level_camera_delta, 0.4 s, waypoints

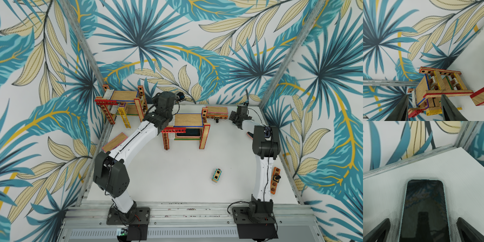R 441 865 733, 35 60 72, 91 -1 -42, 93. L -102 561 599, -24 28 93, 37 91 -18, 44. Camera 896, 1 78 62, 100 -2 0

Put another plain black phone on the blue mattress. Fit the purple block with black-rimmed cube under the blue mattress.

R503496507505502499501 L389585499468467455507
